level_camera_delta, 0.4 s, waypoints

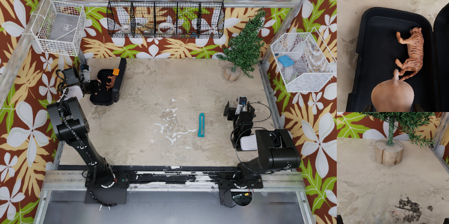R 351 868 525, 18 22 96, 98 -10 -16, 91. L -390 878 653, 17 70 69, 98 -18 -5, 32. Camera 980, 0 88 48, 100 0 0

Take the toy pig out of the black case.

R500500500 L504509399487441496484
